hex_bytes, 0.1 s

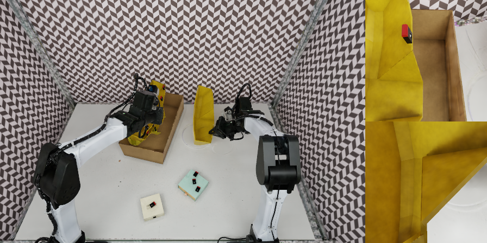R 126 754 568, -66 70 29, 69 71 -14, 3. L -112 659 610, 22 59 78, 97 -4 -25, 43. Camera 870, 0 77 64, 100 0 0

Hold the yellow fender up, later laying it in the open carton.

7CE7588077F086A7A7FFF8238AD7CE80A88C7E98A0
